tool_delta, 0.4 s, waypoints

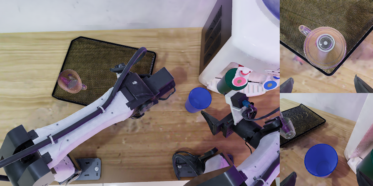R 236 667 157, -53 45 72, 81 3 58, 91. L -27 690 173, -12 97 23, 92 2 40, 91. Camera 808, 0 96 28, 100 0 0

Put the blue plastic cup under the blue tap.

R524502511510510488501 L500501498499500500501
